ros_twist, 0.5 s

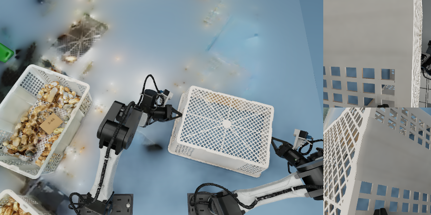R 264 -518 136, 79 43 -43, 0 -70 -72, 0. L 383 -94 140, 4 -92 -38, -13 -38 92, 0. Camera 67 4 1059, 36 -1 -93, -1 -100 1

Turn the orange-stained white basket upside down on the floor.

right_twist: {linear: {x: -0.033, y: -0.070, z: 0.018}, angular: {x: -0.23, y: -0.03, z: -0.11}}
right_gripper: {position: 0.000}
left_twist: {linear: {x: 0.059, y: 0.079, z: -0.007}, angular: {x: 0.14, y: 0.06, z: 0.23}}
left_gripper: {position: 0.013}
